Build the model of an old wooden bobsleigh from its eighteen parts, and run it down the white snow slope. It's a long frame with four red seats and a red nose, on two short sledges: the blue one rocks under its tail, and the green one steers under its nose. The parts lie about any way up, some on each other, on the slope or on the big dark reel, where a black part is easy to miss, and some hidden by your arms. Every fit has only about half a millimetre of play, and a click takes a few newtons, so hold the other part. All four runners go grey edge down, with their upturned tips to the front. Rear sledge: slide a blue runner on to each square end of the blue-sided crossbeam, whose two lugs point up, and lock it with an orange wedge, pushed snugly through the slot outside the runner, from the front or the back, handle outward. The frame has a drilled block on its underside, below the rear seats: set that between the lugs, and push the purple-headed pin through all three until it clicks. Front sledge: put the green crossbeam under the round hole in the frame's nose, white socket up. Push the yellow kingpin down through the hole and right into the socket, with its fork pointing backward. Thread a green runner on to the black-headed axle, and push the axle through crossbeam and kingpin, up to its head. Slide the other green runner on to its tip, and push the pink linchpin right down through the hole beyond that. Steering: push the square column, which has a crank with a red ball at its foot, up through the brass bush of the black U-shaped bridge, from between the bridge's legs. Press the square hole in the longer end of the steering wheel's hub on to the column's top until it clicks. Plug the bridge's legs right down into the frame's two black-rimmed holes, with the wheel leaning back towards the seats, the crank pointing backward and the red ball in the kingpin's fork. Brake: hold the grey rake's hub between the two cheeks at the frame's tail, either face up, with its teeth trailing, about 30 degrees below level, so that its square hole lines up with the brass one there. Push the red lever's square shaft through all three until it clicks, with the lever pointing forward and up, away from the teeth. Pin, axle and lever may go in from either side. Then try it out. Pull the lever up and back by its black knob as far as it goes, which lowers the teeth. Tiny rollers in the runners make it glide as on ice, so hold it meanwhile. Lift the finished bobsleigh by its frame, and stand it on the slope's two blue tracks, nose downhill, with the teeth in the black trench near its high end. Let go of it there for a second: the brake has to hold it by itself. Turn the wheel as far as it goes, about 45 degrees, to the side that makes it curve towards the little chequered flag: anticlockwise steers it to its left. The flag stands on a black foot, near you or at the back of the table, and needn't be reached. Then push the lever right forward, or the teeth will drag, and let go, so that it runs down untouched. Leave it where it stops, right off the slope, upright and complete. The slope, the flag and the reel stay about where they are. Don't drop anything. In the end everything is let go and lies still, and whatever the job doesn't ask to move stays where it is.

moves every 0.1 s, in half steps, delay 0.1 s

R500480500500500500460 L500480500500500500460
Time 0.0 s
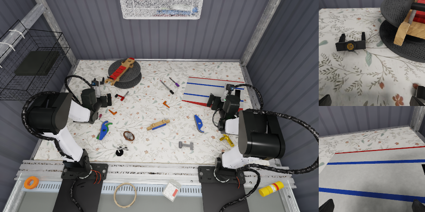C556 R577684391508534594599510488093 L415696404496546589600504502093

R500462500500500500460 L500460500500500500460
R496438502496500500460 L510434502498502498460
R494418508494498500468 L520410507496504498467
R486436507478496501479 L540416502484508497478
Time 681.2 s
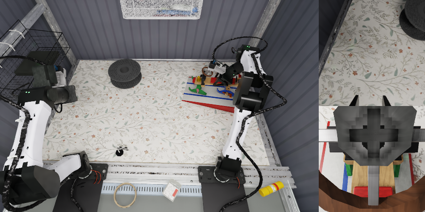C556 R573683413452585518529496596048 L401651369488576563598500519028

R476486491495502518490
R478486491495502518490
R482484493497502514490
R488486497498502510490
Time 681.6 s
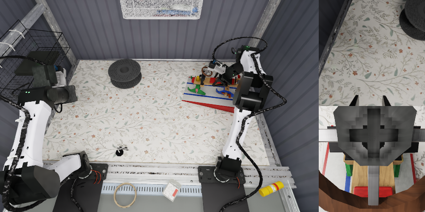C556 R572683413448583517529498596048 L401651369488576563598500519028

R494490498498502506490
R498492502
R500494502
R502496504
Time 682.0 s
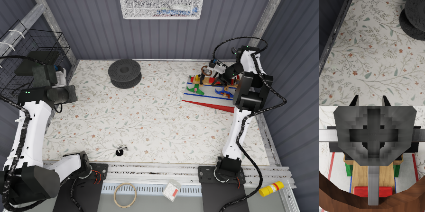C556 R570681412445582517529500596048 L401651369488576563598500519028

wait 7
R500506498
R502510494500498500490
R502516494
R504524494
R502526494
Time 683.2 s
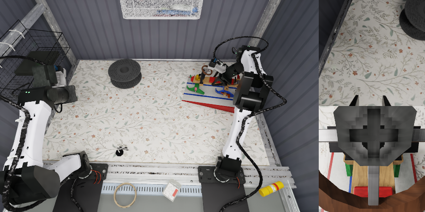C556 R571681412445581517530500595048 L401651369488576563598500519028

R502522496
R500520498
R500520498
R496522498
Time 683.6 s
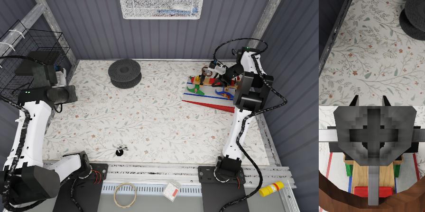C556 R571684412445581517530501595048 L401651369488576563598500519028

R492522496
R492522498
R492522496
R492518498
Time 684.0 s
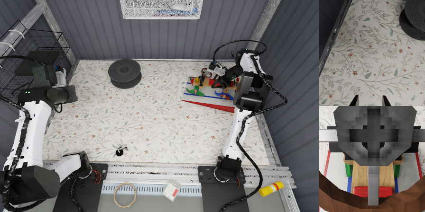C556 R571686412445581517530501595048 L401651369488576563598500519028

R494516498
R490512498
R486510499
R482512499
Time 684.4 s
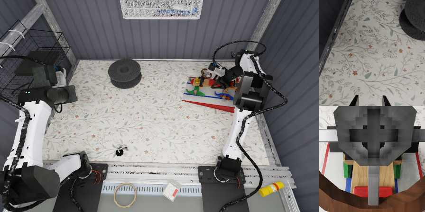C556 R571687412445581517530500595048 L401651369488576563598500519028

R482510499
R480510499
R480508499
R482508497
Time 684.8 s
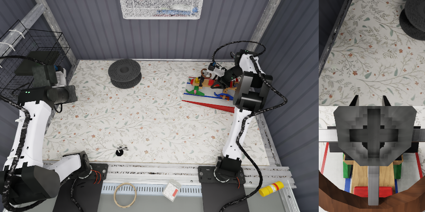C556 R571687413445581518531500595048 L401651369488576563598500519028

R486506497
R486506497
R486506497
R486506497
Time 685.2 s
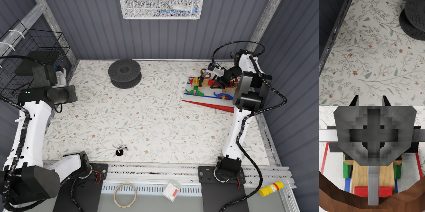C556 R570688413445581518530500595048 L401651369488576563598500519028

R490506496
R496502496
R502500494
R504500494
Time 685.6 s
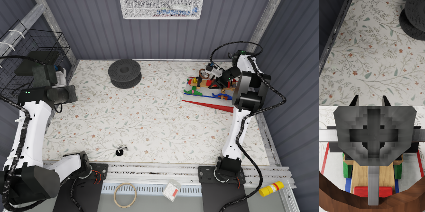C556 R568688413443580517529500596048 L401651369488576563598500519028

R504500494
R504500494
R504500494
R504500494
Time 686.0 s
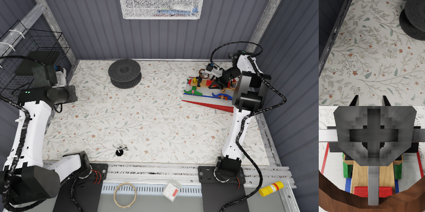C556 R568688413443580518529500596048 L401651369488576563598500519028

R504500496
R504500496
R504500496
R504500496
R504500496
R504500498
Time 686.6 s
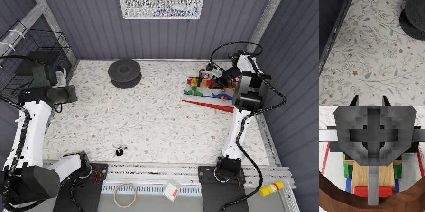C556 R568688413444581518529500596048 L401651369488576563598500519028

hold
hold
hold
hold
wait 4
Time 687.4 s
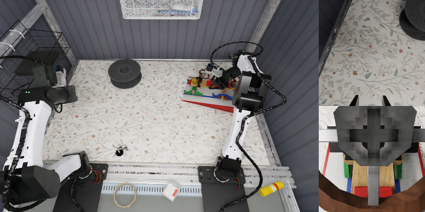C556 R568688412444581517529500596048 L401651369488576563598500519028

hold
hold
hold
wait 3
R500502502500498502523
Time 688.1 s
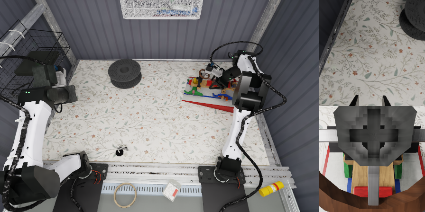C556 R568688412444581517529500596048 L401651369488576563598500519028

R500502502500498502523
R498504502502498502521
R496510502
R496510502
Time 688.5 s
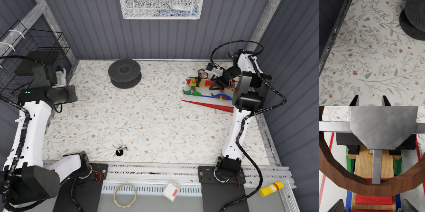C556 R569687412445582517529500596070 L401651369488576563598500519028

R498510502
R498510502
R496508502
R496506502
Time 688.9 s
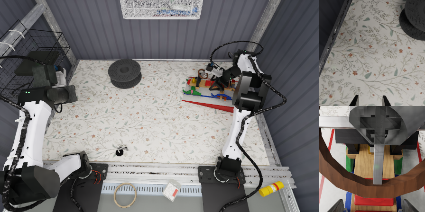C556 R569687412445582517528500596070 L401651369488576563598500519028

R496502502
hold
hold
hold
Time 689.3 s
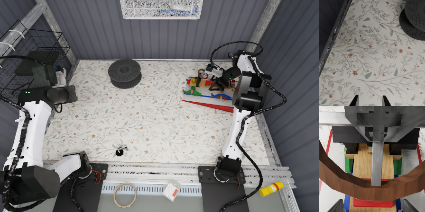C556 R569688413445581517528499596070 L401651369488576563598500519028

R502490498
R508482498498502500500
R508472498
R506462498
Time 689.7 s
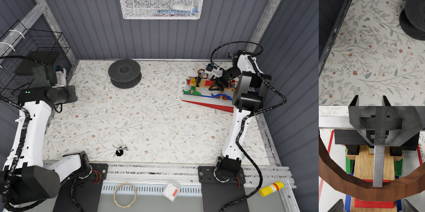C556 R568687412444581517528500596070 L401651369488576563598500519028

R508460498
R508462494
R508468494
R508474494
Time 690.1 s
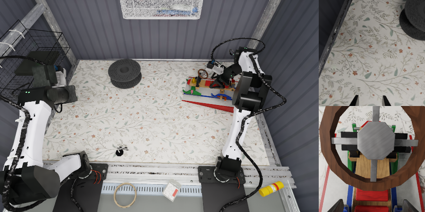C556 R568683413444581517528499596070 L401651369488576563598500519028

R506482496
R506488496
R506488498
R506490498
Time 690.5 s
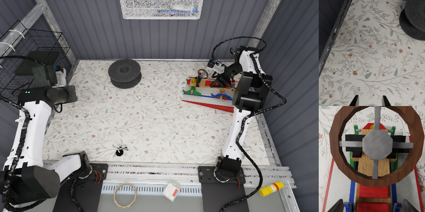C556 R569682412444581517528500596070 L401651369488576563598500519028

R508490500
R506492500
R504494500
hold
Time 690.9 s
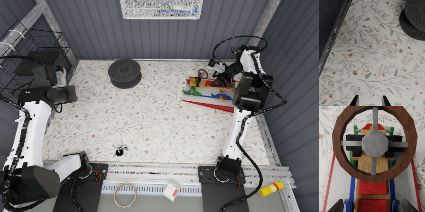C556 R569680412444581517529499596070 L401651369488576563598500519028

hold
hold
hold
hold
hold
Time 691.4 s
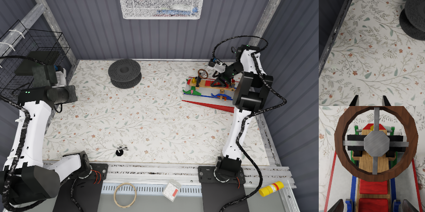C556 R569680412444581517529500596070 L401651369488576563598500519028

hold
hold
hold
hold
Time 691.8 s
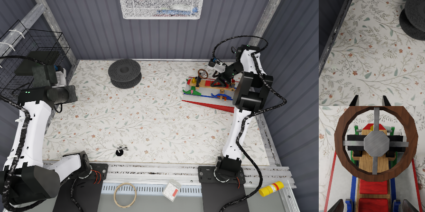C556 R569680412444581517529500596070 L401651369488576563598500519028

hold
hold
hold
hold
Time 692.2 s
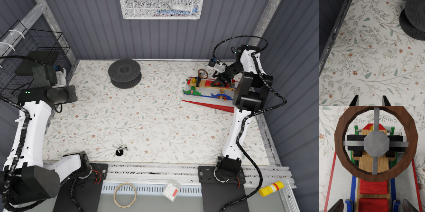C556 R569680412444581517529500596070 L401651369488576563598500519028

hold
hold
hold
R502490502498504500500
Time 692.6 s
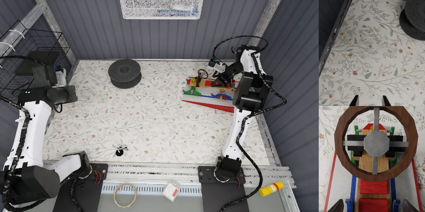C556 R569680412444581517529500596070 L401651369488576563598500519028

R502478502498506500500
R500472504494516500500
R498474500488524501500
R502470500484536501500
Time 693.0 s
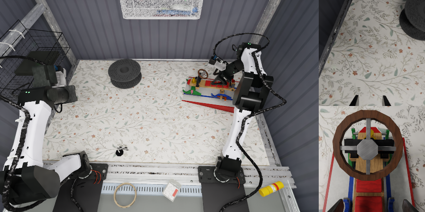C556 R570677413445581519531499595070 L401651369488576563598500519028

R504456504486544501500
R508442506488550503500
R510426510492554500500
R511418512496556502500
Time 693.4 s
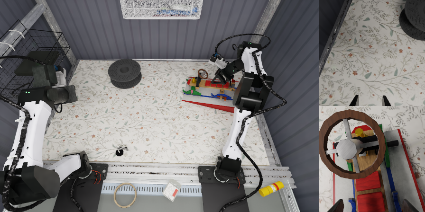C556 R571676414448583521549509587070 L401651369488576563598500519028

R511418514496558502500
R509422514496558504500
R507428512494558506500
R500430510494556506500
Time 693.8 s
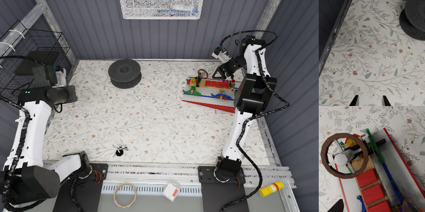C556 R572669414452584527567515573070 L401651369488576563598500519028

R496430510496556506500
R488430511496554508500
R484430509496554508500
R480438507494554508500
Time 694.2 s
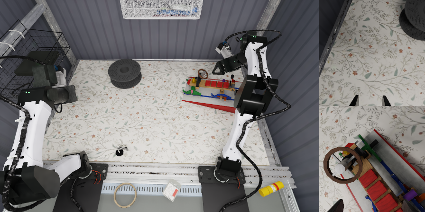C556 R573664415457585532583522552070 L401651369488576563598500519028

R480440505492554508500
R476444503492554508500
R474446501492554510500
R470450495490554510500
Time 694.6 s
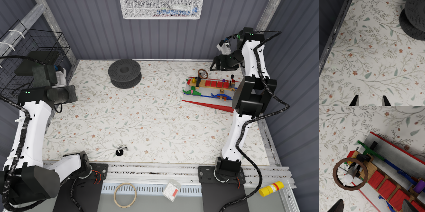C556 R570660415463586533592530525070 L401651369488576563598500519028

R468454493488554509500
R466462492486554509500
R466466492486554509500
R470468491490552506500
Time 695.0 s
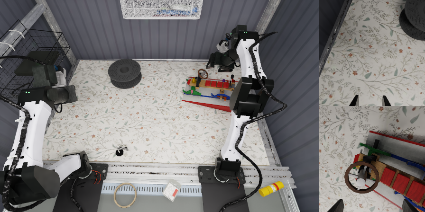C556 R564659414467589532594535499070 L401651369488576563598500519028

R474466493492550506500
R478474497498540504500
R484484499500530504500
R488492501504522502500
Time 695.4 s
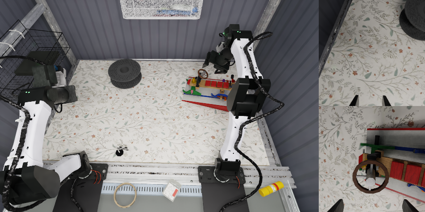C556 R560659412471591530590537477070 L401651369488576563598500519028

R490490506508518500500
R490486510510512500500
R491482514514508499500
R493484514514504497500
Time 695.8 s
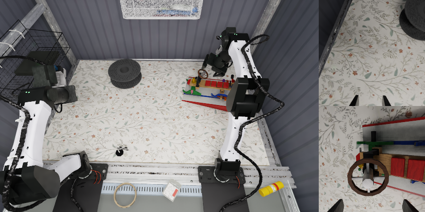C556 R559663412472592528588536469070 L401651369488576563598500519028

R493486512514504497500
R493480512514502497500
R492476510514502497500
R494472510514502497500
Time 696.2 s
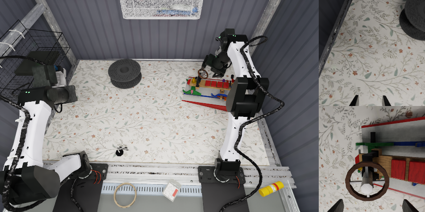C556 R559664412473592528587536468070 L401651369488576563598500519028

R494472508514502497500
R494472508514502497500
R492472508514502499500
R494474506512502499500
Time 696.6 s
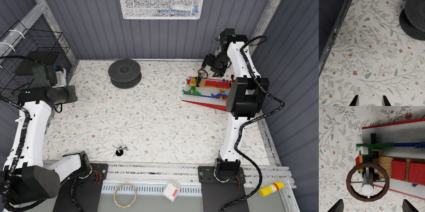C556 R558664413473592530588536468070 L401651369488576563598500519028

R496480506510500500500
R500492504
hold
R500506500
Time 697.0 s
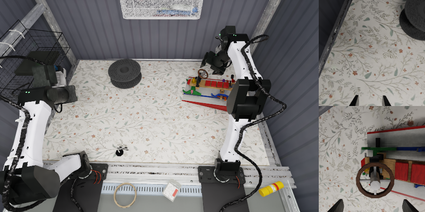C556 R558660414474590535588538470070 L401651369488576563598500519028

hold
hold
hold
R500502500498500500465
R500502500498500500465
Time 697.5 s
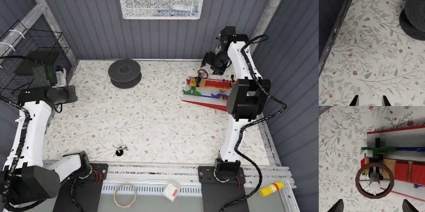C556 R558660414474590535588538470062 L401651369488576563598500519028

R500510504500500500482
R498518508504498498500
R498522508
R498516508
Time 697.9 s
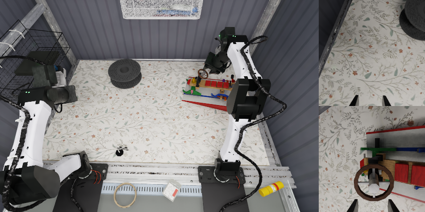C556 R558663414474590535588537469035 L401651369488576563598500519028

R499502512508498500500
R499502514508498500500
R496508510
R494508510
